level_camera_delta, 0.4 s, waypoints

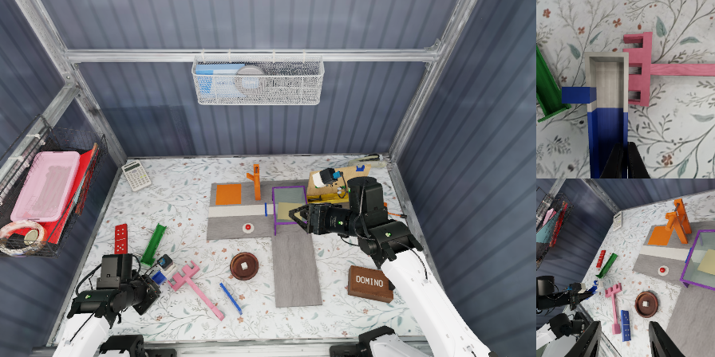R 72 617 388, -75 47 46, 65 62 44, 41. L -331 843 287, 13 89 44, 74 21 -64, 3. Camera 925, -1 78 63, 100 1 0

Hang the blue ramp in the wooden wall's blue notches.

R461514513501493508499 L553439536517510493497
